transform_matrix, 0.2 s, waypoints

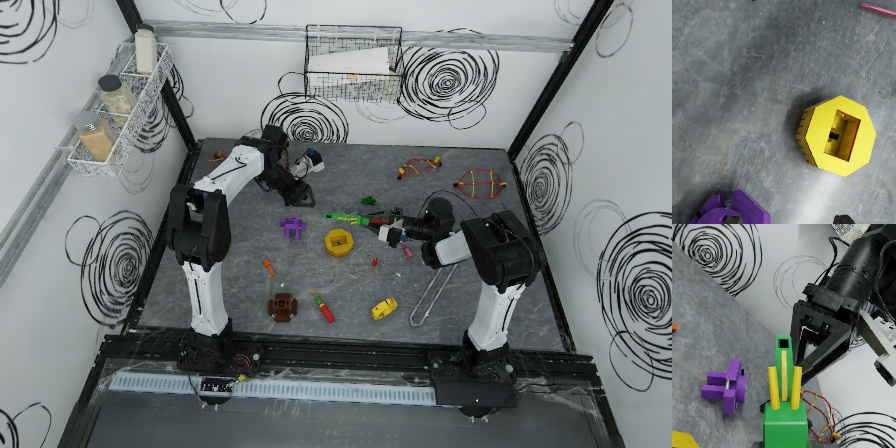R 316 -35 172, 12 99 -1, 66 -8 75, 18. L 396 119 144, 8 -56 -83, -77 -56 30, 42. Camera -197 24 930, 55 1 -84, 4 -100 1
right matrix: -0.743 0.658 0.122 0.316 0.096 -0.076 0.992 -0.035 0.663 0.749 -0.007 0.172; gripper: 0.018
left matrix: 0.631 -0.772 0.078 0.396 -0.615 -0.559 -0.556 0.119 0.473 0.302 -0.828 0.144; gripper: 0.042

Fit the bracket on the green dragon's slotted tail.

right matrix: -0.575 0.805 0.145 0.329 0.023 -0.161 0.987 -0.024 0.818 0.570 0.074 0.192; gripper: 0.000
left matrix: 0.750 -0.620 0.230 0.425 -0.488 -0.754 -0.439 0.144 0.446 0.217 -0.868 0.157; gripper: 0.043
